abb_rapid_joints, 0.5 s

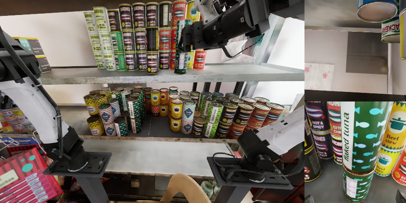R joints 81 58 79 -51 59 22, 179 -109 405, 92 31 -25, 33 -94 7, 82. L joints 96 95 82 -90 56 -76, 110 578 219, 83 -4 -55, 2 100 -4, 92. Camera -245 -5 407, 89 8 -46, 7 -100 -3
T_ROB_R: MoveAbsJ [81.1,57.6,78.5,-50.9,59.5,22.3], vmax, fine, tool0;
T_ROB_R: g_MoveTo 81.7;
T_ROB_L: MoveAbsJ [96.2,94.9,81.6,-90.3,55.7,-76.4], vmax, fine, tool0;
T_ROB_L: g_MoveTo 91.7;

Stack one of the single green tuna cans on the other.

T_ROB_R: MoveAbsJ [83.7,57.1,81.0,-53.0,63.3,25.7], vmax, fine, tool0;
T_ROB_R: g_MoveTo 82.3;
T_ROB_L: g_MoveTo 91.8;
